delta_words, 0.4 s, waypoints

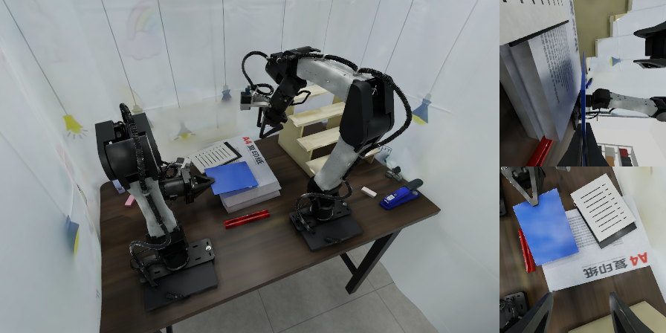R 34 456 660, -49 87 -5, -9 1 100, 60. L -127 567 537, 91 15 40, 18 -98 -4, 3. Camera 678, -1 68 73, 100 1 0

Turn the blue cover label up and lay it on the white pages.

R right 0 tipaway 0 close 1 L left 23 up 52 away 27 tipaway 37 cw 2 tipleft 18 close 3
